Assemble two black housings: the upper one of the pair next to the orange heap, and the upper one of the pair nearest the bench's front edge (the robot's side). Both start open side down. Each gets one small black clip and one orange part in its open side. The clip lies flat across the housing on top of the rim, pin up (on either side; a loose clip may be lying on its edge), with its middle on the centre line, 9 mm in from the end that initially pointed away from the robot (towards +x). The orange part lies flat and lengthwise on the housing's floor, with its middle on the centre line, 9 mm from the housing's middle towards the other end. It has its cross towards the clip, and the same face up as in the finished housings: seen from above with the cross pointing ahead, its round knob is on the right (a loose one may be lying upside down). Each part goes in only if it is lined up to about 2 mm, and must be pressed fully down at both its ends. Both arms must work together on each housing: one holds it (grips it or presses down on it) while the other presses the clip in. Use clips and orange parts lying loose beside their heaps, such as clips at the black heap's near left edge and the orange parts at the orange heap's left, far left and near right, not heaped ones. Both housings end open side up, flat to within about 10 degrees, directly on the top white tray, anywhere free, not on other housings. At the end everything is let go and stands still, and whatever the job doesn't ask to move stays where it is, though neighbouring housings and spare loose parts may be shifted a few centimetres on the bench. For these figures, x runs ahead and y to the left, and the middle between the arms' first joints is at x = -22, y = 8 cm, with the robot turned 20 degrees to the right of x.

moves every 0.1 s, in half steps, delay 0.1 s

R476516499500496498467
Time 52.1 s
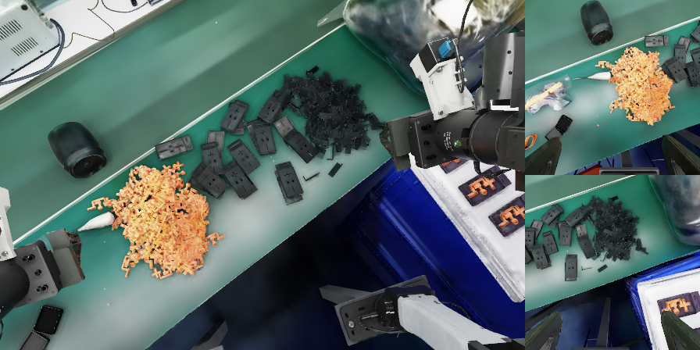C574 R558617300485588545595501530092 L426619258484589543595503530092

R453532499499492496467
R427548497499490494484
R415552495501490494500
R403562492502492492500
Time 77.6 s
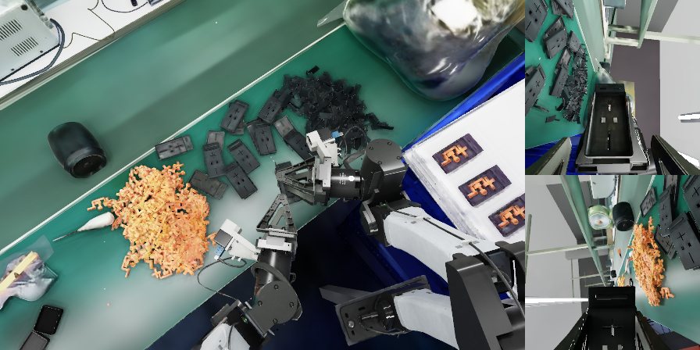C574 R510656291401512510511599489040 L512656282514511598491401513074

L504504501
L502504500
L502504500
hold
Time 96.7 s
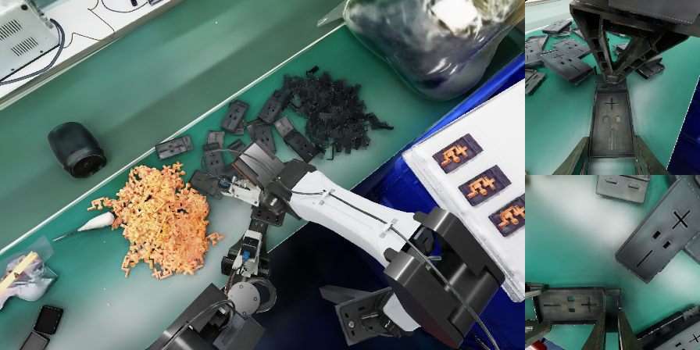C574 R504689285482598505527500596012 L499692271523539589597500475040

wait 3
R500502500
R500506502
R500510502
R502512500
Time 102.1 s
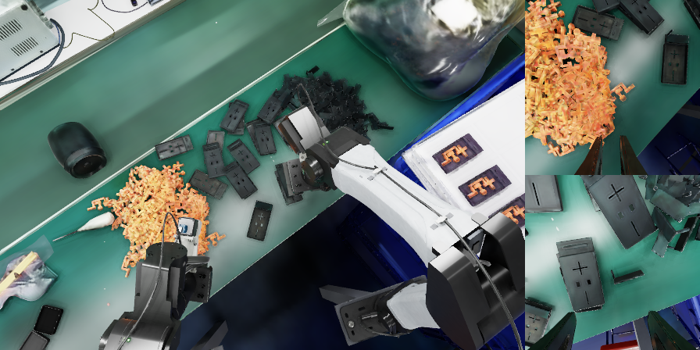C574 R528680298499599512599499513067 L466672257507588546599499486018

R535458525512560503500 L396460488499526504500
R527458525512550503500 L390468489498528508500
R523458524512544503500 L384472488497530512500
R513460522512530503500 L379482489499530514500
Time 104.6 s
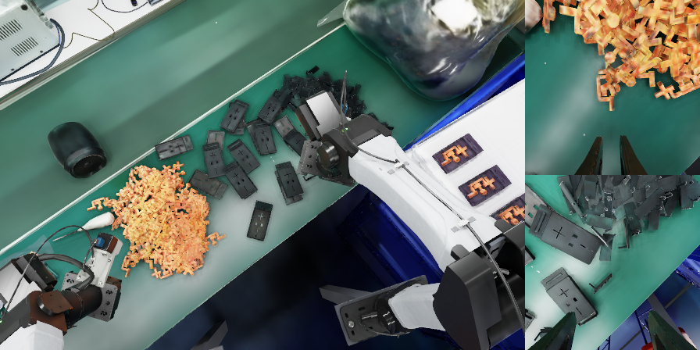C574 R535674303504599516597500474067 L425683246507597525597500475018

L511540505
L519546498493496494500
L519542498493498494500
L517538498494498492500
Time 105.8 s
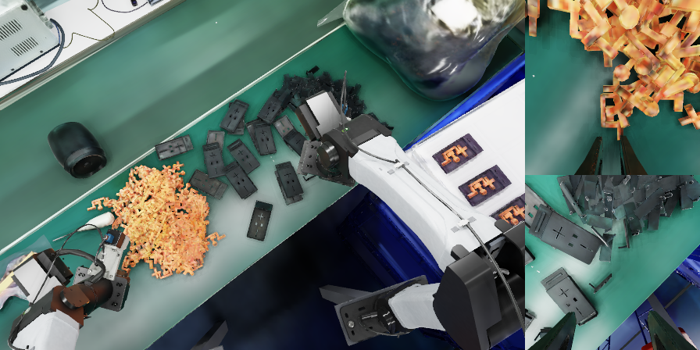C574 R535674303504599516597500474067 L425693249504596527597503476018

L513514495495500495500
L513512495495500495500
L512512494495500495500
L512512494495500495500
L511512496495500495500
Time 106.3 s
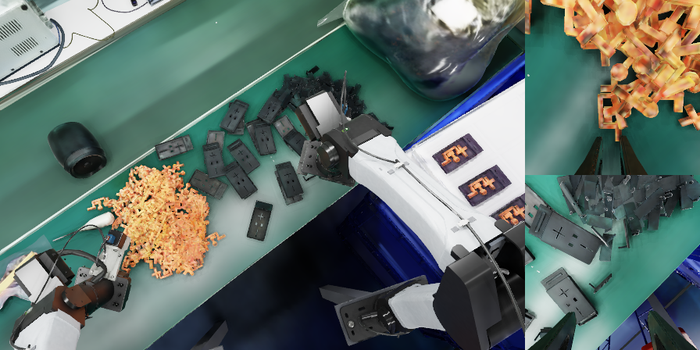C574 R535674303504599516597500474067 L426693249504596526597502476018

L509508498
L507506497
L507506497
L507506497
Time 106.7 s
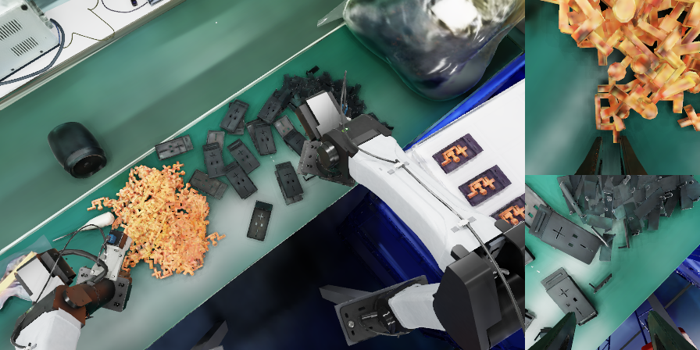C574 R535674303504599516597500474067 L426694249505596526597501476018

L507506497
L507506497
L507506497
L507506497
L507506497
L507506497
L507506497
L507506497497500497488
L507506497497500497488
L507506497
L507506496
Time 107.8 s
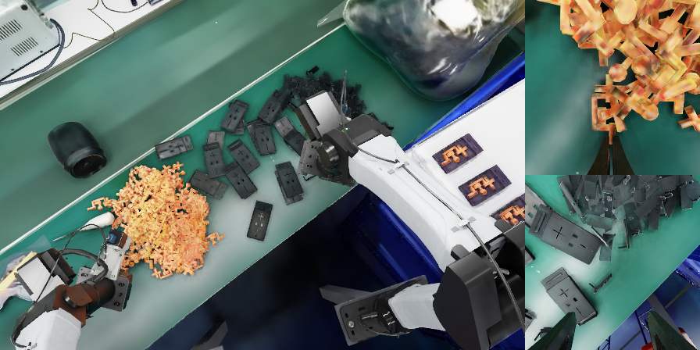C574 R535674303504599516597500474067 L426694249504596526597502477005

L507506497
L507506496
L507506496
L507506496
L507506496
L507506497
L507506497
L507506496
L507506496
L507506496
L507506496
L507506496
L507506496
L507506496
L507506496
L507504497
L505500497
L503496497
L500492500
L483492502
L466492505
L455492510
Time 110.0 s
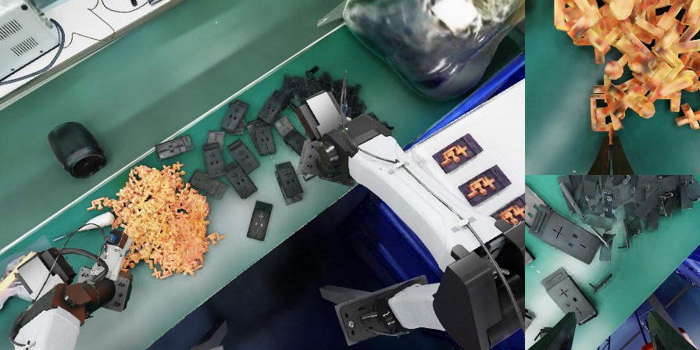C574 R535674303504599516597500474067 L426694248507597524597499477005

L443492507
L441492507503502507500
L441492507502502509500
L443492505502500511500
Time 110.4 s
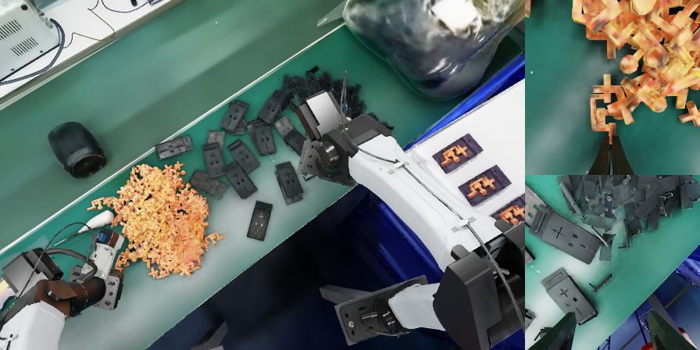C574 R535674303504599516597500474067 L423694249511596524597495476004

L443492505502500511500
L452494503502500511500
L458494503501500513500
L465494502499500512500
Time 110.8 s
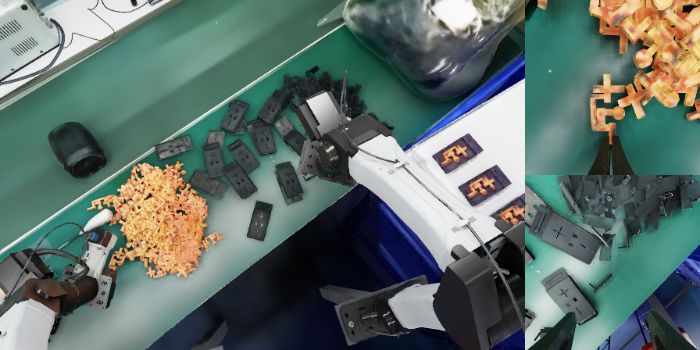C574 R535674303504599516597500474067 L420694249512596525597495476004

L467494501500500510500
L467494501500498510500
L467494501500498510500
L475494502500500508500
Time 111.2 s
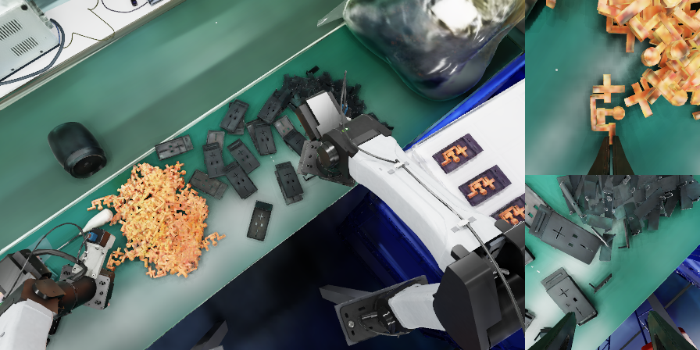C574 R535674303504599516597500474067 L418694249510596525597496476004

L483494502
L491494504
L497494505
L501494506
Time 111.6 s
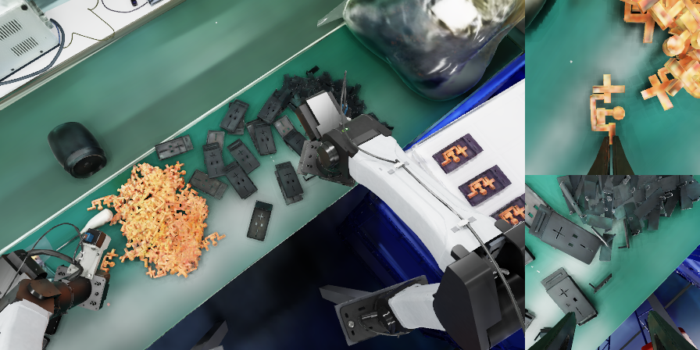C574 R535674303504599516597500474067 L415694249507597523597499476005

L501494506
L501494506
L501494506
L503496505
L503496503
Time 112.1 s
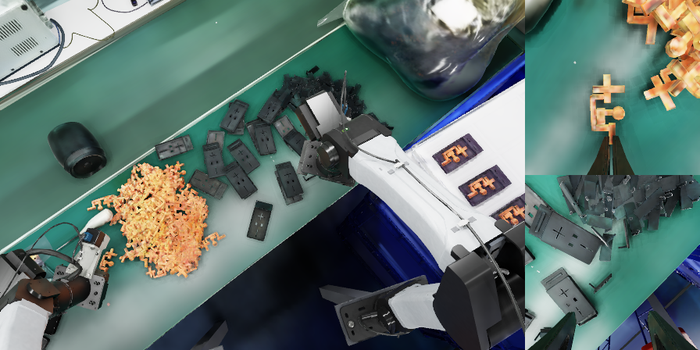C574 R535674303504599516597500474067 L415694249506597524597500476005

L503498503
L503498503
L503498503
hold
hold
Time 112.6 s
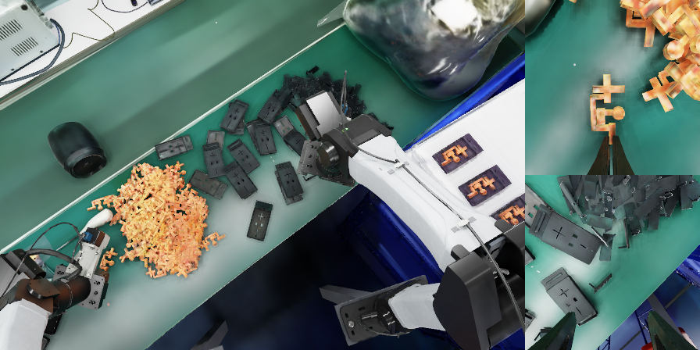C574 R535674303504599516597500474067 L415693249507597525597499476005

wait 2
L498494500
L496490499
L492478500
L485468503
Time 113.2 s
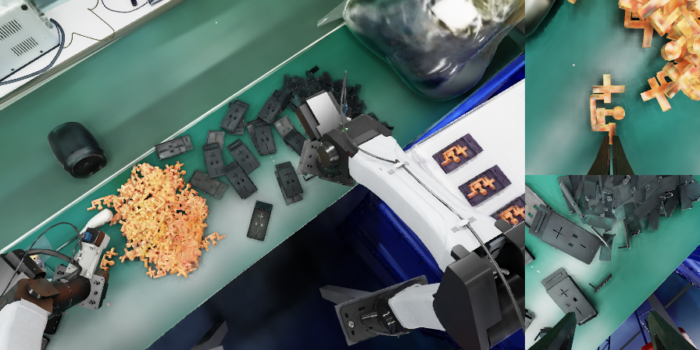C574 R535674303504599516597500474067 L415693249508597524597498476005

L478444505
L474426504
L482404508
L490392510503502505500
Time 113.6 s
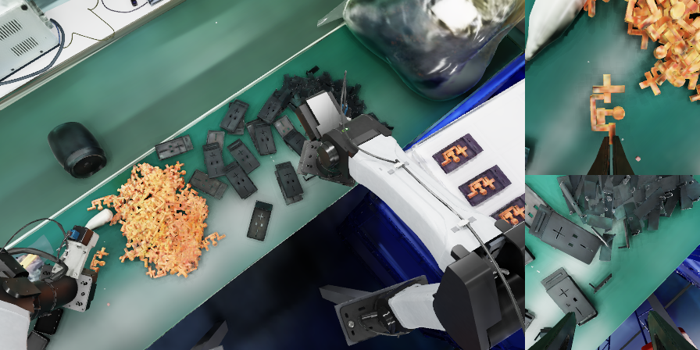C574 R535674303504599516597500474067 L413684249509597523597497477005

L527398516503502505500
L556410523504502507500
L600448529
L622478530
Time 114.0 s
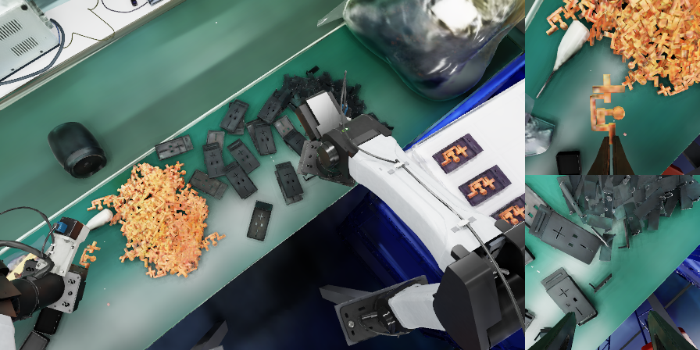C574 R535674303504599516597500474067 L419667252507596526596500473005

L639506522496492499500
L643526512491488496500
L637530509488484497500
L635528511488482499500
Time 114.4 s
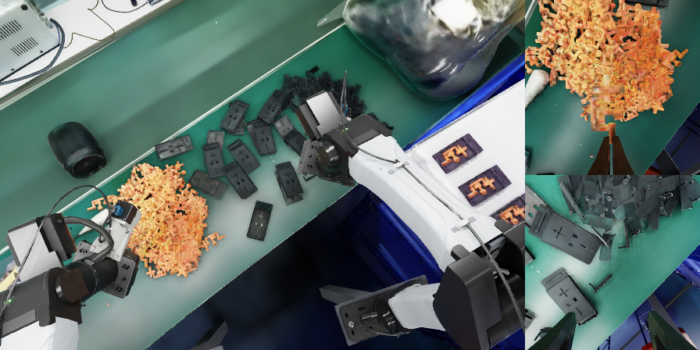C574 R535674303504599516597500474067 L443664259509595529594502467005

L631528510489480502500
L627528511491478504500
L625530510490476506500
L622532516488476507500
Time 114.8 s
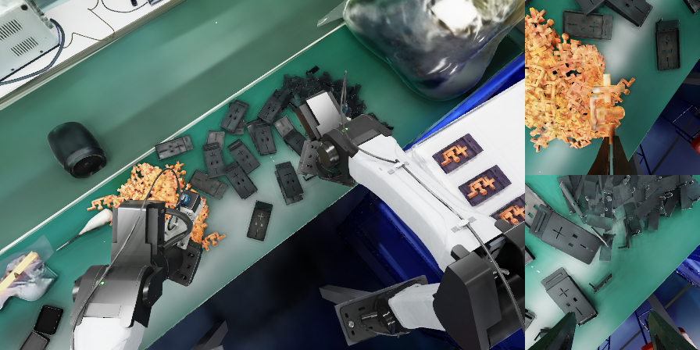C574 R535674303504599516597500474067 L470665263512595528593499464005

L615532525492478508500
L615526537500478508500
L589558531503480507500
L566590525502482509500
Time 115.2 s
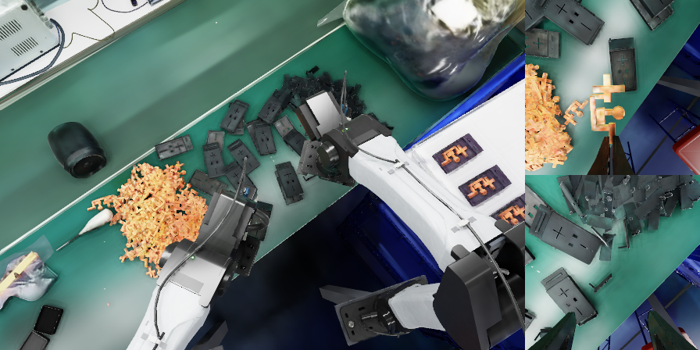C574 R535674303504599516597500474067 L493670267511596525594498466005

L524596510498484510500
L497596487493488515500
L482580481493490515500
L481566483495494513500
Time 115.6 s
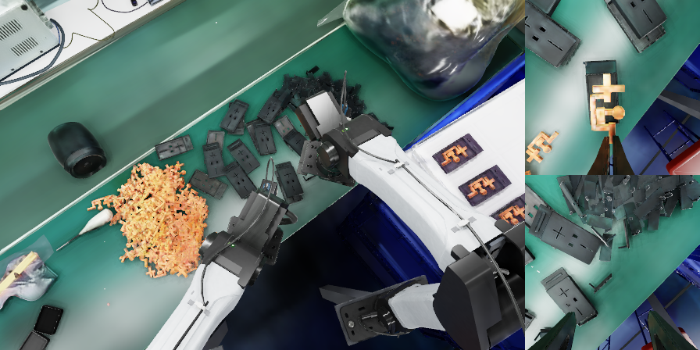C574 R535674303504599516597500474067 L501681271512595528596497471005

L479552483495496513500
L480540481493496513500
L481532483495496513500
L481530483495498513500
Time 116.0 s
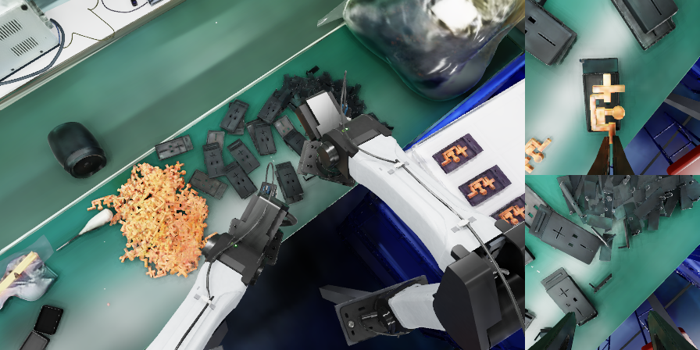C574 R535674303504599516597500474067 L501684271511596527596497472005

L481530483495498513500
L481530483495498513500
L484524488495498511500
L491514494498498508500
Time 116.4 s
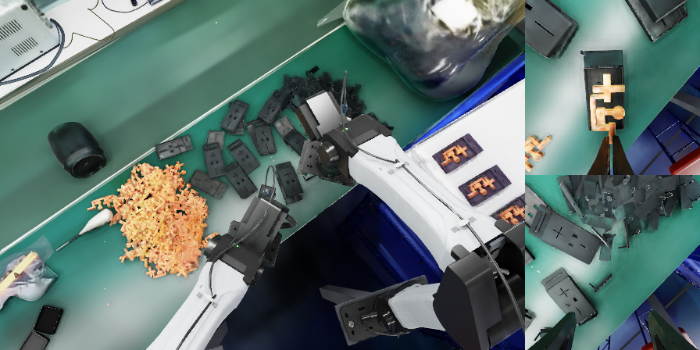C574 R535674303504599516597500474067 L499687269508596526596500472005

L495506497
L497502497
hold
hold
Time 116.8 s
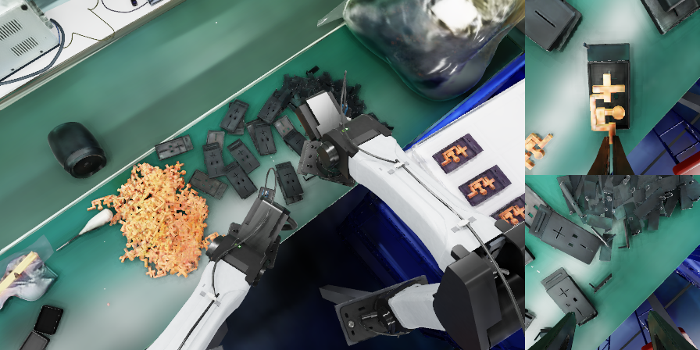C574 R535674303504599516597500474067 L498688269505597526596502473005

hold
L502506500
L503512503498498500500
L503514503
L503514503
L505512505500498500500
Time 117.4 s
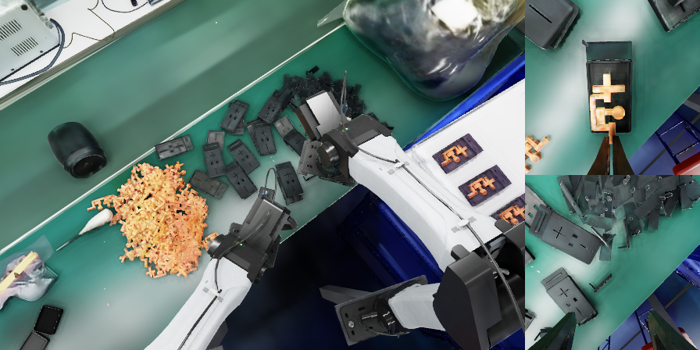C574 R535674303504599516597500474067 L498690269504597525596503474005

L505512503
L503510503
L501504502
hold
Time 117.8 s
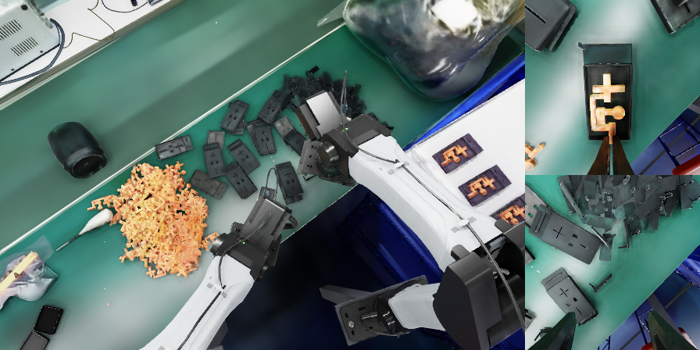C574 R535674303504599516597500474067 L499691269504597525597503475005

hold
L501500502
L503502505
L503500505
L501500504
L503496505
L503496505
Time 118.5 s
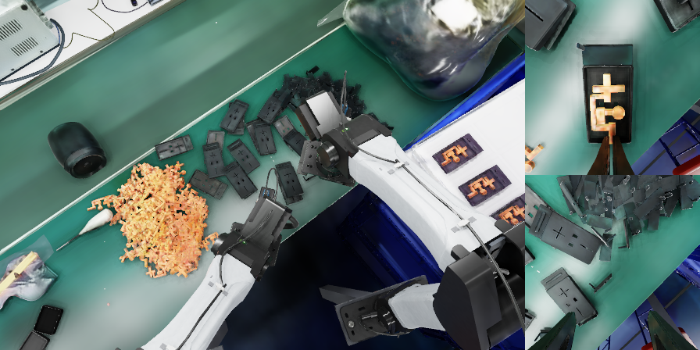C574 R535674303504599516597500474067 L499692269503597524597503475005

L503496505
L503496505
L503496505
L503496505
L503496505
L503496505
L503496505
L503496505
L503496505
L503496505
L501498502
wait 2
L500498500500500498513
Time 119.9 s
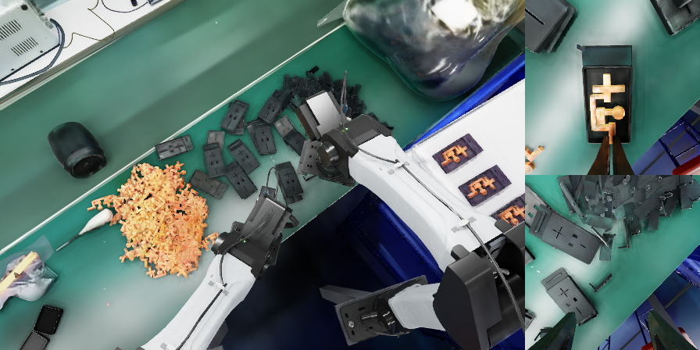C574 R535674303504599516597500474067 L499692270504597524597503475005

L500498500500500498513
L500498500500500498507
hold
hold
